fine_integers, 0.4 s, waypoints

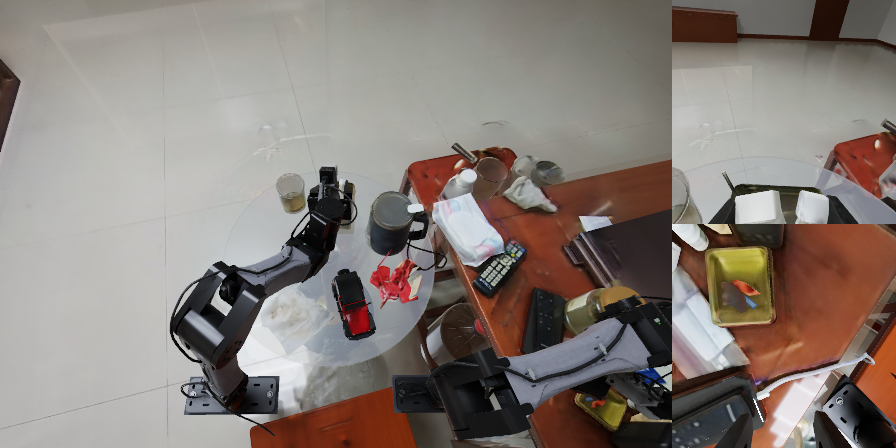R 14 -452 203, -24 -23 -94, -71 70 1, 40. L 465 1 189, 97 -16 -20, -14 -98 12, 52. Camera -41 16 898, 48 -2 -87, -1 -100 2
1413,-45239,20259,10890,-26022,1712,3989,46459,111,18884,22965,-507,18654,5232

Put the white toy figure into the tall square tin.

1414,-45222,20250,10900,-26034,1708,3865,46363,-140,17411,22860,-467,18737,4142
